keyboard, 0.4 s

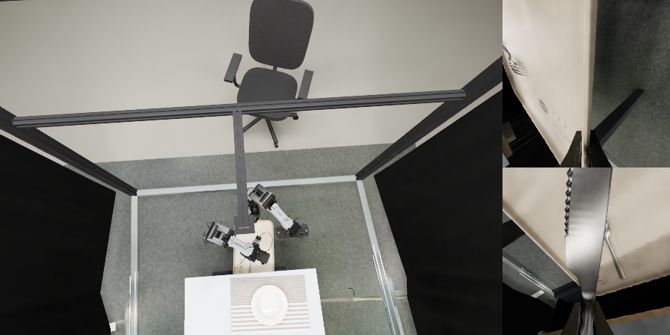R -22 1741 27, -15 99 -7, 85 9 -53, 13. L 27 1868 245, 5 72 -70, -3 70 71, 8. Camera 1758, 0 95 32, 100 0 0

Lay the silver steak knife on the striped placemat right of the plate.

R> a3 r38 s27 e16 l1 x6 L> d1 x7
